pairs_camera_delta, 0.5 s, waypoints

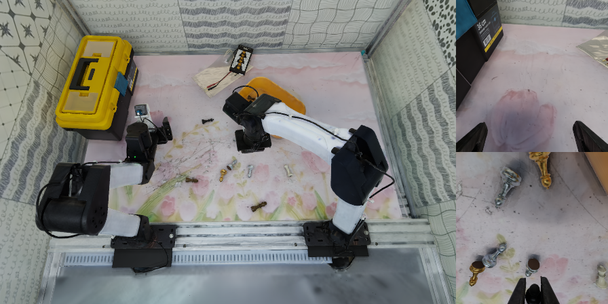R 75 -10 808, 0 35 94, 99 -12 5, 13. L -262 -105 862, -8 -67 74, 100 -10 2, 84. Camera 838, -2 -36 -93

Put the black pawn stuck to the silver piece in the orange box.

R: position x=+69 y=-149 z=+34 rotation rx=+13.8 ry=-8.4 rz=-17.8 grip=-13 | L: position x=+0 y=+0 z=+0 grip=+1
